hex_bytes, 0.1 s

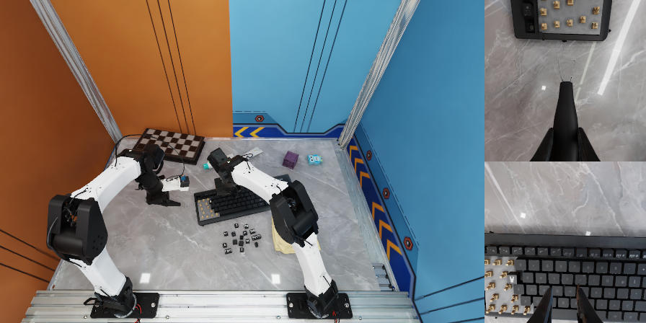R -55 807 514, -10 95 30, 96 2 27, 25. L -278 770 442, 17 98 -2, 25 -6 -97, 23. Camera 885, 0 77 64, 100 0 0

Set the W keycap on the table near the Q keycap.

7E478382D7EC7D47FABB37EC80A7FC80A7F680AFFF
